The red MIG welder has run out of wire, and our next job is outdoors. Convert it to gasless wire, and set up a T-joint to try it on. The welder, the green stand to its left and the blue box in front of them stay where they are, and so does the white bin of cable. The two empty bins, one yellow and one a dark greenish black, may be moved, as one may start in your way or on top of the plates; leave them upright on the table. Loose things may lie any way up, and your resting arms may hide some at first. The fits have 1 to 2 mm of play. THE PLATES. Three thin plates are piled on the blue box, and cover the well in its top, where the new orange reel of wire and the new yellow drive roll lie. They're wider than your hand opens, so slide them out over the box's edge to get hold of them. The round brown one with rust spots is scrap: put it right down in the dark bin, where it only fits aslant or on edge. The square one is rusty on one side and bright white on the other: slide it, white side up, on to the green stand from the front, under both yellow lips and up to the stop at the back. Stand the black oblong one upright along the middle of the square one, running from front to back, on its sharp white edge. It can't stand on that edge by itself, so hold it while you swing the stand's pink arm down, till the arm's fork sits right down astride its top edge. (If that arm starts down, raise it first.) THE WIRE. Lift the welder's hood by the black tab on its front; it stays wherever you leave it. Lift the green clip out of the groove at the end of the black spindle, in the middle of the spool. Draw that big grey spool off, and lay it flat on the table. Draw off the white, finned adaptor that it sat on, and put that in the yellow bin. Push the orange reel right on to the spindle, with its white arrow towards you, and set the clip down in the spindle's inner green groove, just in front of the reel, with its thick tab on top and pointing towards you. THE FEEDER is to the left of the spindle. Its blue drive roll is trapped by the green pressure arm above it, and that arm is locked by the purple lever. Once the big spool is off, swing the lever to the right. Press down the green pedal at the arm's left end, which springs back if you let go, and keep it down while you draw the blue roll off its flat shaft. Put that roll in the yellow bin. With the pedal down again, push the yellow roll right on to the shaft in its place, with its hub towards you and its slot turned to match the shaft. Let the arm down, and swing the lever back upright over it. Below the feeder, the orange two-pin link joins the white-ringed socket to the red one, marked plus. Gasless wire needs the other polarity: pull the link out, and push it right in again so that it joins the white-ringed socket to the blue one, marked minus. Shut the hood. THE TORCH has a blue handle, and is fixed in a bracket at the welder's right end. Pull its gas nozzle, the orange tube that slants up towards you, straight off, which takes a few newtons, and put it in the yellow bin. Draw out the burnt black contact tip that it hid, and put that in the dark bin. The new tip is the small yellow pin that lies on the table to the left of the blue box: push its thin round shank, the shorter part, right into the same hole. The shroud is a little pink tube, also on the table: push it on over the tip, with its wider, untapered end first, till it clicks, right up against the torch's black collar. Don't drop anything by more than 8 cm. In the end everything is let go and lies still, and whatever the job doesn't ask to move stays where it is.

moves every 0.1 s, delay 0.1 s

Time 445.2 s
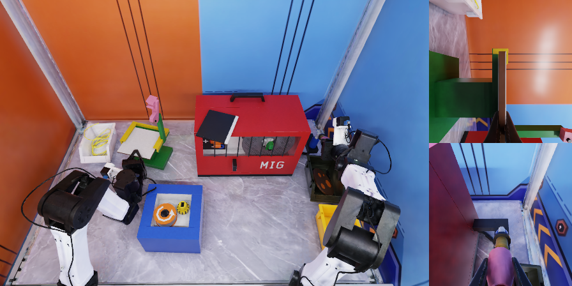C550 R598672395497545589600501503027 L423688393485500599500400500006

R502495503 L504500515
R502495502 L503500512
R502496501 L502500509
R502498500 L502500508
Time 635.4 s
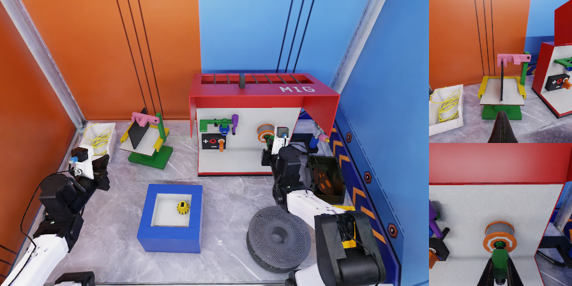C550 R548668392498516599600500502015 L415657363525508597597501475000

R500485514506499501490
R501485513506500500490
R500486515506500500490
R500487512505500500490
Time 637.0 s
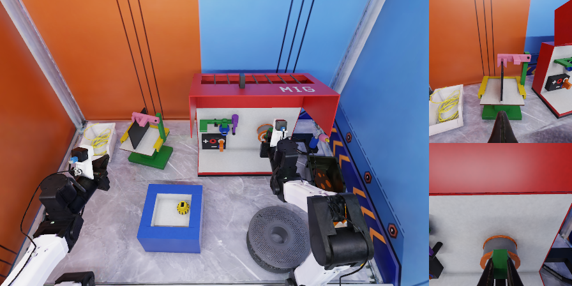C550 R548667400498512599600501502015 L415657363524508597597501475000

hold
hold
hold
hold
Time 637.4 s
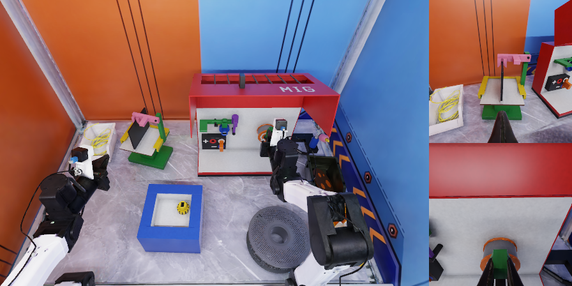C550 R548666400498511599600500502015 L415657363524508597597501475000

hold
R500501502
R500502504
R500503505
R500504505
R500504504500499500490
R500503504
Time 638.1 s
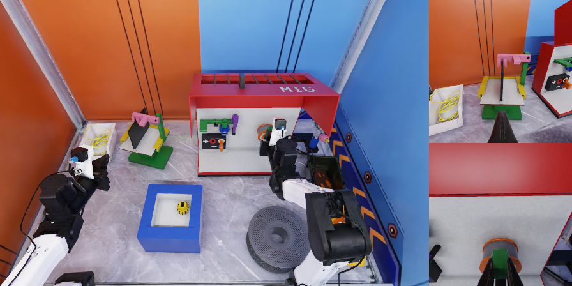C550 R548667402498511599600500502015 L415657363524508597597501475000

R500502505
R499502505
R499503503
R499504502
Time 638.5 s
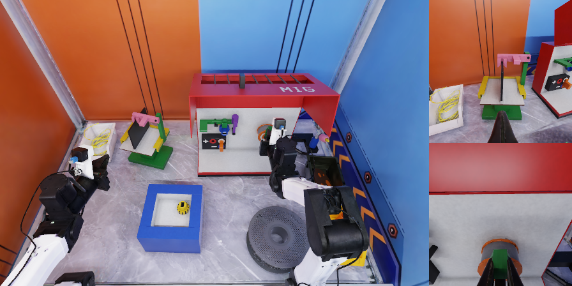C550 R548669403498511599600500502015 L415657363524508597597501475000

R499503500
R500502500
hold
hold
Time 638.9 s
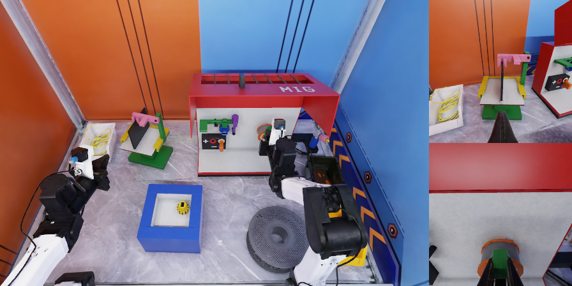C550 R548669404498511599600500502015 L415657363524508597597501475000

R500502499
R499502499
R499503499
R500503499
R500503499
R500503499
R500503499
R500503499
R500503499
R500505499
R500507499
R500507499
R500506499
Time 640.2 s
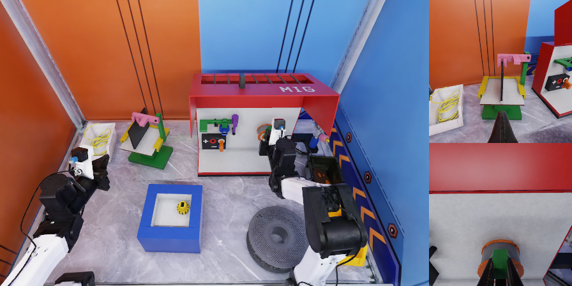C550 R548669404497510599600500503015 L415657363524508597597501475000

R500503499
R500502498
R500502498
R500502498
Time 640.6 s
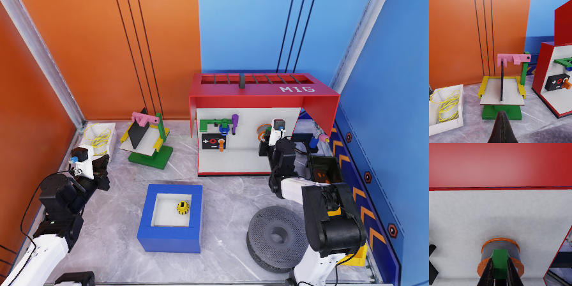C550 R548670404497511599600500503015 L415657363524508597597501475000

hold
hold
R500502500
R500505500
R500504500
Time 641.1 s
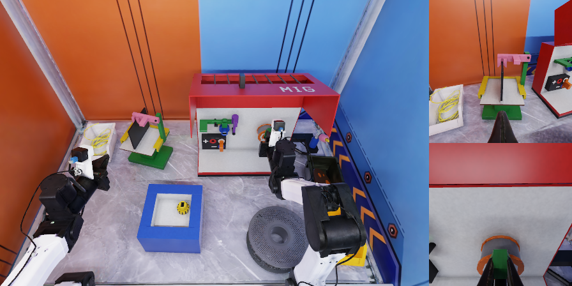C550 R548671404497511599600500503015 L415657363524508597597501475000

R500504500
hold
hold
hold
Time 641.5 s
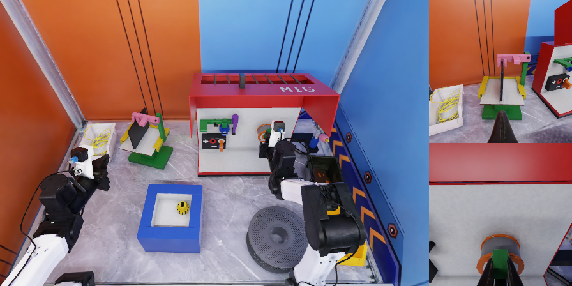C550 R548672403497511599600500503015 L415657363524508597597501475000

R500504500
R500507500
R500509500
R500510501
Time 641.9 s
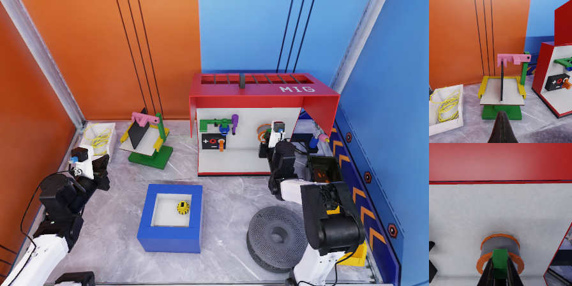C550 R548672403497510599600500503015 L415657363524508597597501475000

R500512500
R500513500
R500510499
R500508499
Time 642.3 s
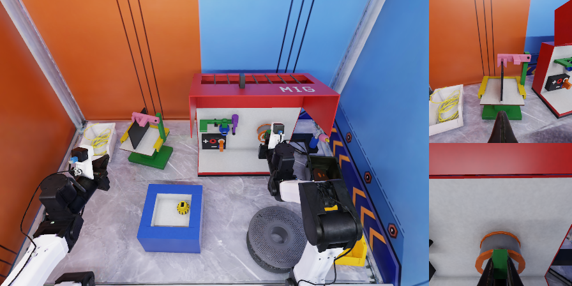C550 R548674404497509600600500503015 L415657363524508597597501475000

R500506499
R500505499
R500505499
R500506499
R500505499
R500505499
R500505499
R500505499
R500505499
R500505499
R500505499
R500505499499499500518
R500505499499499500518
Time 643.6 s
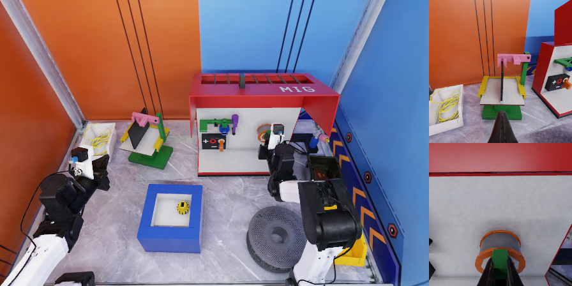C550 R548674404497509600600500503016 L415657363524508597597501475000

R500503500499499500514
R500493504
R500487504504500501500
R500487504504500501500
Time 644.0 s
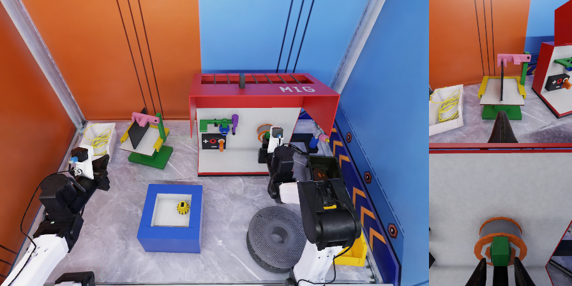C550 R548679402497514599600500504032 L415657363524508597597501475000

R499484495504500501500
R497481486504500500500
R498480476504500500500
R498480468
R494482470
R487484475503500500500
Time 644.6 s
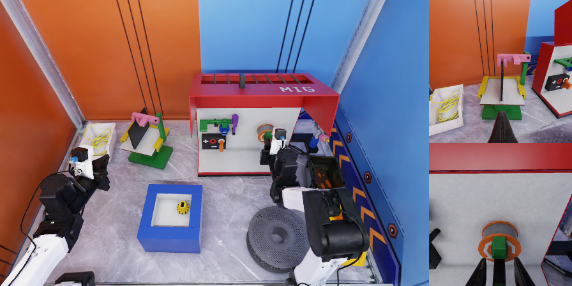C550 R548674398496511599600500504032 L415657363524508597597501475000

R474486488504500499500
R467489498505502499500
R466488504507503499500
R466483508509504499500
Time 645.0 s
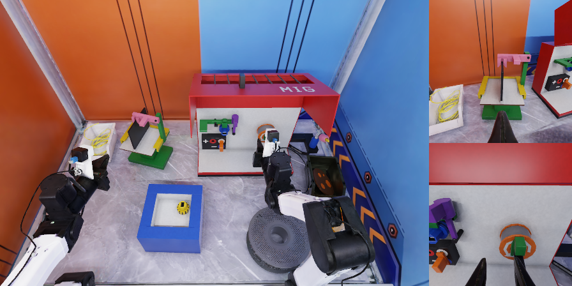C550 R539670393493508599600500507032 L415657363524508597597501475000

R469479508511505500500
R471476507512506501500
R482479504510506501500
R487482502509506502500
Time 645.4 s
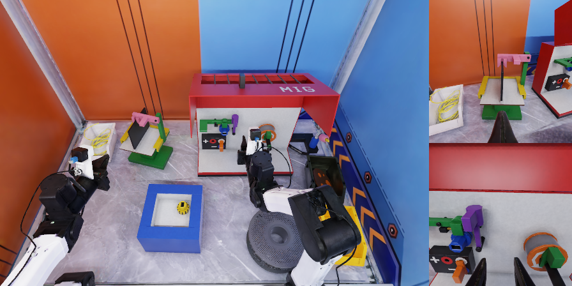C550 R527668395492503600600498508032 L415657363524508597597501475000

R489483500508505502500
R487484500507504502500
R486486500506503502500
R488488500506503502500
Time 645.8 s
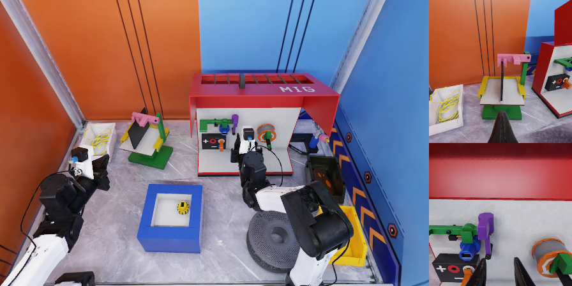C550 R521666395495497600600499505032 L415657363524508597597501475000

R494490500505503501500
R495491499504503501500
R495490499504503501500
R492490499505502502500
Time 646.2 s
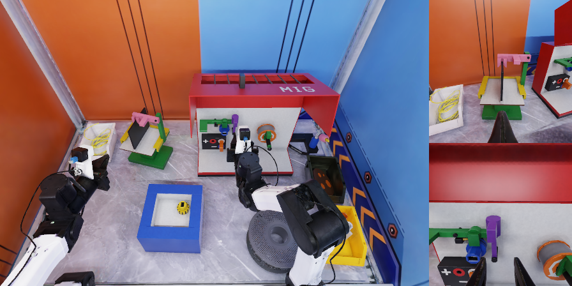C550 R519665396496495600600499504032 L415657363524508597597501475000

R490491499505502502500
R493492499504502501500
R496492499503502501500
R499491499503502501500
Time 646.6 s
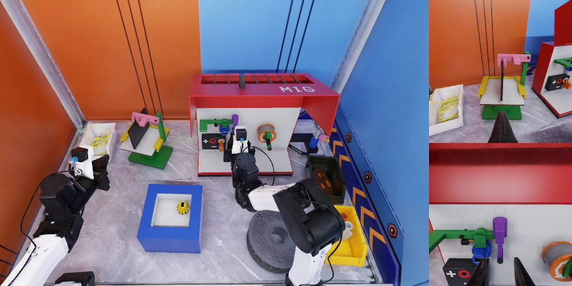C550 R516665395496493600600500504032 L415657363524508597597501475000

R499491499503502501500
R499491499503502501500
R499492499503502501500
R499493499503501501500
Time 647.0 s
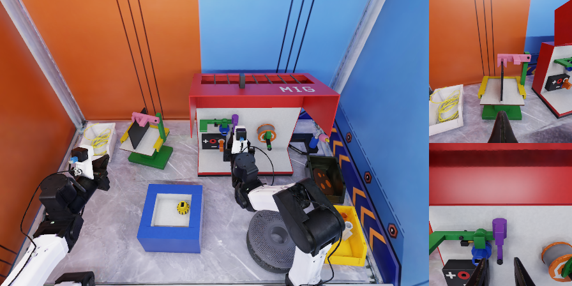C550 R516664395496493600600500504032 L415657363524508597597501475000

R500496499
hold
hold
hold
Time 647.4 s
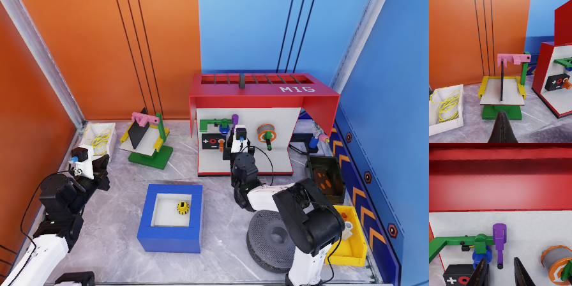C550 R516662395498490599600501502032 L415657363524508597597501475000

R499502500
R499502500
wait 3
R501500509
R502500516
R502499517
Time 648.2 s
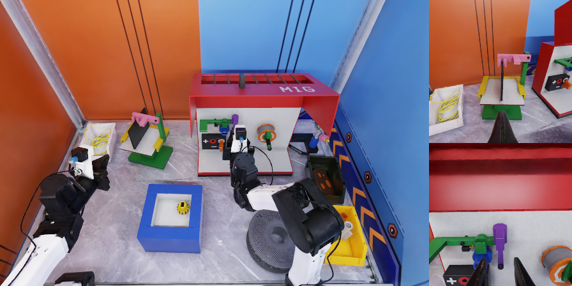C550 R516662395498490599600501502032 L415657363524508597597501475000

R502501516
R502502515
R500503515
R500504514497500499500
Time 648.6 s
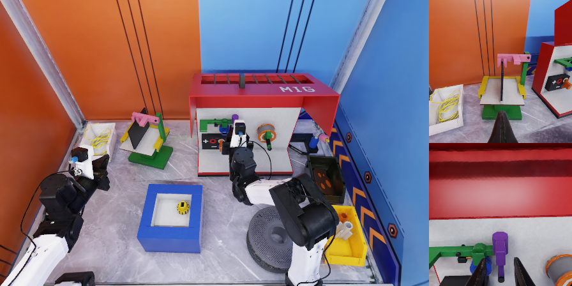C550 R516661400499488599600501502032 L415657363524508597597501475000

R500504509497499499500
R501504509497499499500
R502504509
R502504512
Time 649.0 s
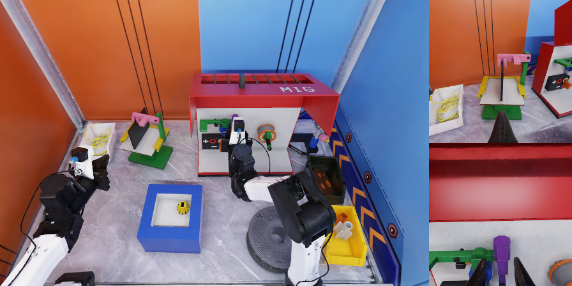C550 R515660403499489599600501501032 L415657363524508597597501475000

R502504512
R501505508
R501504505
R501504503
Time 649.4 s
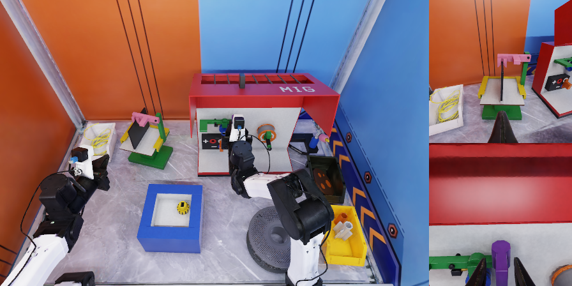C550 R515660406499489599600501501032 L415657363524508597597501475000

R501504503
R501503503
R501503503
R502503503
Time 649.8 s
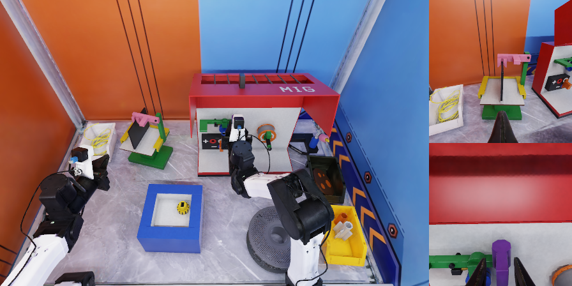C550 R515661406498490599600500502032 L415657363524508597597501475000

R501502502
hold
hold
hold
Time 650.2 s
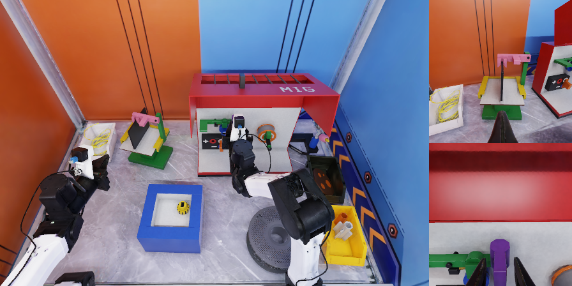C550 R516661406498491600600500502032 L415657363524508597597501475000

hold
R500500499500500500475
R500500499501500500475
R500500500501501500488
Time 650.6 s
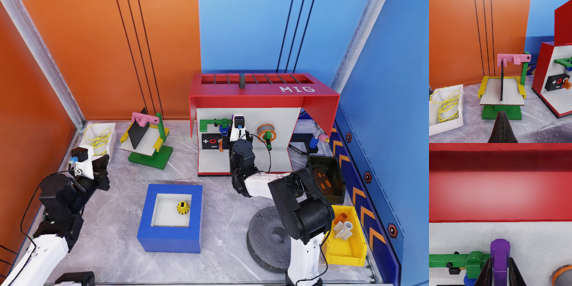C550 R516661406498491600600500502016 L415657363524508597597501475000

hold
hold
hold
R504500500500500505490
R507500500500500510490
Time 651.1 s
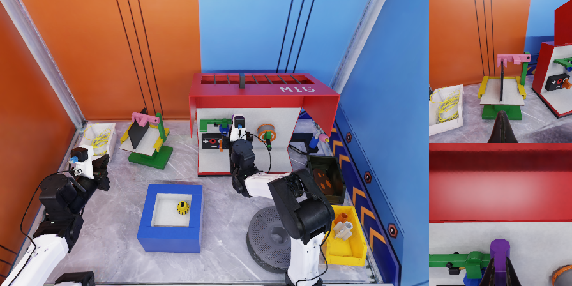C550 R516661406498491600600500502012 L415657363524508597597501475000

R511501500500500518490
R516502500500500525490
R519503499500500529490
R520505499500499530490
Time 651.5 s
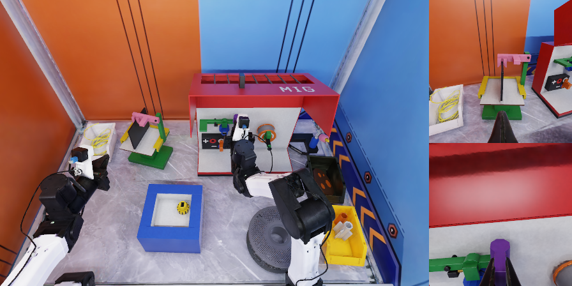C550 R518662407499491600599512502012 L415657363524508597597501475000

R520506499500499531490
R519507499499499531490
R518509499499499531490
R518510499499499530490
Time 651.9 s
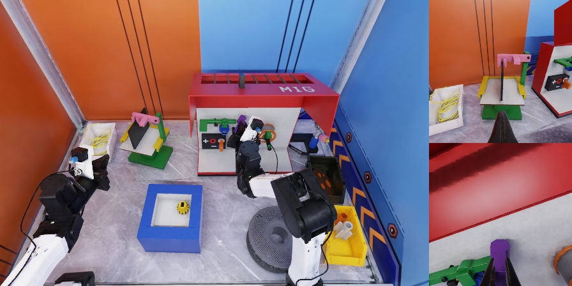C550 R522663407502490600594535502012 L415657363524508597597501475000

R513508499499499523490
R511508499499499521490
R510508499499499519490
R510508499499499519490
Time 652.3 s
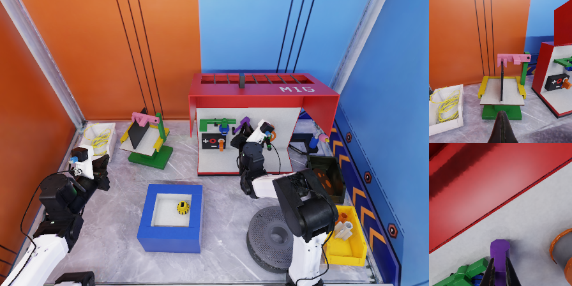C550 R526665407504491600583555502012 L415657363524508597597501475000

R510508499499499518490
R509509499499499518490
R507507499499499514490
R506506499499499512490
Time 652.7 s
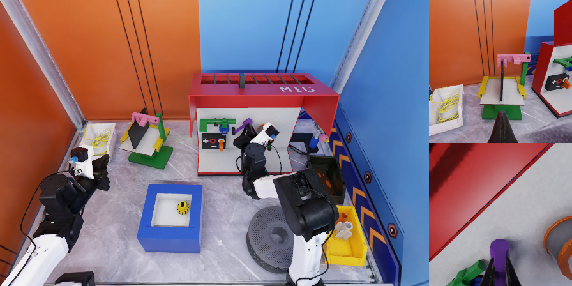C550 R529667407505492600573569501012 L415657363524508597597501475000

R506506499499499511490
R504505499499499509490
R503503499499499506490
R503502499499499504490
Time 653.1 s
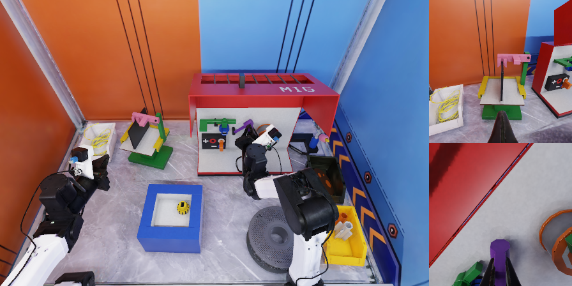C550 R530668407506493600567574501012 L415657363524508597597501475000

R502502499499499503490
R502502499
R502502499
hold
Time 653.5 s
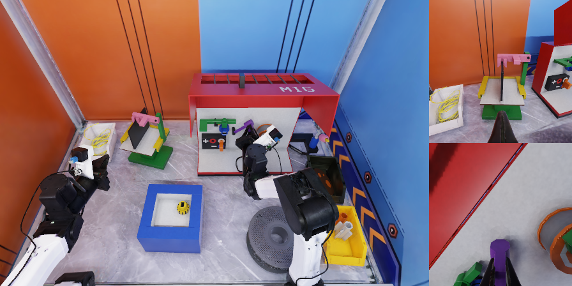C550 R530668407506493600565576501012 L415657363524508597597501475000

hold
hold
R500501499500500500527
R500500499500500500527
R501500499499500499521
